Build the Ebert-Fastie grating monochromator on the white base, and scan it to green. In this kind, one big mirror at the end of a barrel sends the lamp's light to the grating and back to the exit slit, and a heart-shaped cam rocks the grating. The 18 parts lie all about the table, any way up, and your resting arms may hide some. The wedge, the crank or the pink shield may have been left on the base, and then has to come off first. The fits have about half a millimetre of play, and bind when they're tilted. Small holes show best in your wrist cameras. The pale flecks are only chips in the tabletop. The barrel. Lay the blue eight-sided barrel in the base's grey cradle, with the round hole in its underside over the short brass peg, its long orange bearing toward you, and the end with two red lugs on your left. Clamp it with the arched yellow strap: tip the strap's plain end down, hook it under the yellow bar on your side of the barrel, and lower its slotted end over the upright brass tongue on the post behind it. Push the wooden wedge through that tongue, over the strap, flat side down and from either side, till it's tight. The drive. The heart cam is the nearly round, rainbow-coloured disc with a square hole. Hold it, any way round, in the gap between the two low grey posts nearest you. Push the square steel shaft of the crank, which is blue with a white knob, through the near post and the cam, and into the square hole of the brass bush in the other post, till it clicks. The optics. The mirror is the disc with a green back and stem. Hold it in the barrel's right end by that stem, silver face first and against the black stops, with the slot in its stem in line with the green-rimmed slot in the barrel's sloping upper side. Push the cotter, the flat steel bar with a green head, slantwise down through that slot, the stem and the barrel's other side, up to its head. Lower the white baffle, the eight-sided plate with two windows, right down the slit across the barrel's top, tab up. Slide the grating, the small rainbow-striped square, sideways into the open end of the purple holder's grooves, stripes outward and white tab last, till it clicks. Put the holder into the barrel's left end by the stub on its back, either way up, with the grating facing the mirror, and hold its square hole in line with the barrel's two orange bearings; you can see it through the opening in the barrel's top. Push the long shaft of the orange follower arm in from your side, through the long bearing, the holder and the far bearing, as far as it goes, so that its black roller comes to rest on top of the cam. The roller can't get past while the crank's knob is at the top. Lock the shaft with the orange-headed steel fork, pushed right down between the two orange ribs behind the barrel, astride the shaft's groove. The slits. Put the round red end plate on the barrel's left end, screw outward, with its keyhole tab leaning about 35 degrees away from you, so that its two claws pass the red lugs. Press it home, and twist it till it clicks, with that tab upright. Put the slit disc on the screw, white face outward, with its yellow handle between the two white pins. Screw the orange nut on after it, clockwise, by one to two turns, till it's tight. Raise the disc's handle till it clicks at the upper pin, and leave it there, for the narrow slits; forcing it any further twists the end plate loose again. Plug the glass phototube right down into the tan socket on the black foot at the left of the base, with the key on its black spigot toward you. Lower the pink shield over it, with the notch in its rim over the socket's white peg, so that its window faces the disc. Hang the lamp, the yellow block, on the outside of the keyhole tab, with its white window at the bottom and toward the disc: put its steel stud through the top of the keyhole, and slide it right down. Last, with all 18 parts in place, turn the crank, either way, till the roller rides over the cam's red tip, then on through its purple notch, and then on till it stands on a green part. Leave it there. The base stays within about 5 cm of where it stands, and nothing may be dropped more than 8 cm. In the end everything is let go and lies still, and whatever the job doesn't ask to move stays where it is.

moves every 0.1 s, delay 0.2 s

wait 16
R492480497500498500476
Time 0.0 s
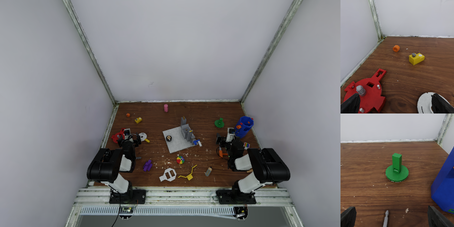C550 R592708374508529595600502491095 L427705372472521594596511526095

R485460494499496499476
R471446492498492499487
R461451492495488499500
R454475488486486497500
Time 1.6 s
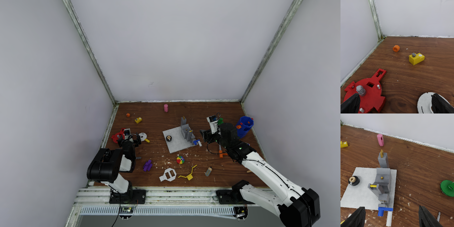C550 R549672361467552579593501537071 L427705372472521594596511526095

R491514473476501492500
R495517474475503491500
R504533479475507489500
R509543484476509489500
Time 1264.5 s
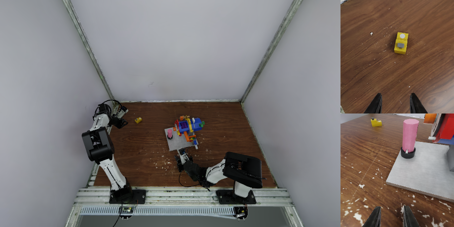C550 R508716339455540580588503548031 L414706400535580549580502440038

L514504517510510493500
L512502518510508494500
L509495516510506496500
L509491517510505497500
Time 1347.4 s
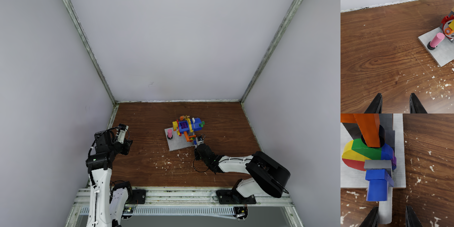C550 R544722354489566574598496519037 L440671341521567571596499472038

R491495502500498503500 L498498502
R492495502500498503500 L499498501
R492495502500498503500
R492494503501498503500
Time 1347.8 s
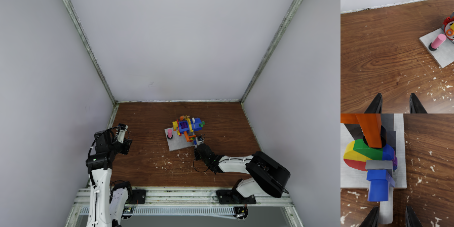C550 R544722354488566574598496520037 L440671342520567572596500473038

R493494503501499503500
R493494503
R493495503
R493495503
R493495503
R493495502
R493495502
R494495503
R494495503
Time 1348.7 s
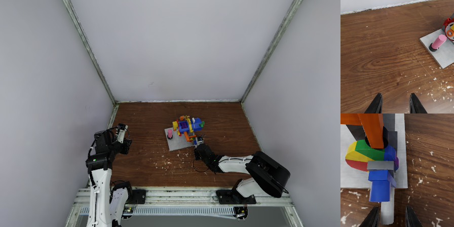C550 R544722354487566574598497520037 L440670342520566572596500474038

R494495503
R494495502
R494495502
R494495502
R495495502
R495495503
R495495503
R494495502500499502472
R494495502500499502472
R494496502500499502487
R495496502501499502495
R495496502501499502495
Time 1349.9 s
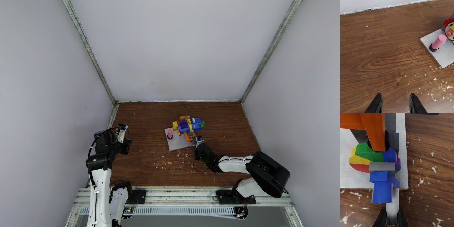C550 R543722354487566574598497520014 L440670342520566572596500474038

R495496502500499502495
R495496502
R495496502500499502504
R495496502501499502490
R495496502
R495496502501499502504
R495496502
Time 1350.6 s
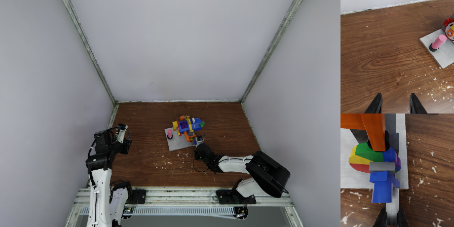C550 R543722354487566574598497520014 L440670342520566572596500474038

R495496502
R495496502
R495496502
R496496502
R497496502
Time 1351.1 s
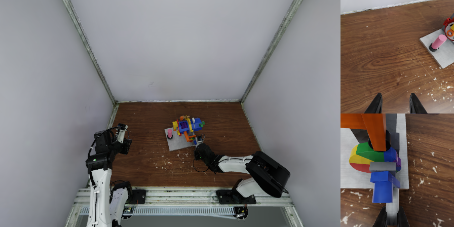C550 R543722354487566574598497520014 L440670342520566572596500474038

R497496502
R497496502
R497496503
R498496503
R498496503
R497496502
R497496502
R492495502501499503500
R487494501501498504500
R486493501501498504500
R485493502501498504500
R484492502502498504500
R483491502502499504500
R483489502502499504500
